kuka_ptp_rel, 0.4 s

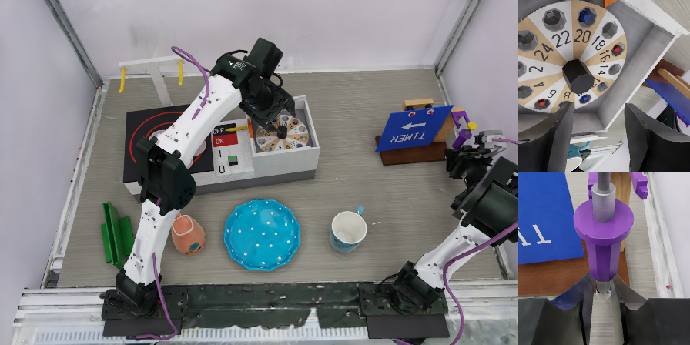R joints -44 104 30 62 -45 -6, 368 -497 83, 99 2 -13, 2 -100 -4, 14. L joints -36 131 137 -69 3 -77, 409 -37 187, 35 -30 -89, 57 -68 46, 48. Camera -193 7 938, 51 2 -86, -1 -100 -3

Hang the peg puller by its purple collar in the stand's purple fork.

R: PTP_REL {A1 0.11, A2 0.27, A3 -0.21, A4 1.19, A5 0.29, A6 0.33}
R: GRIP(0.0)
L: GRIP(49.3)
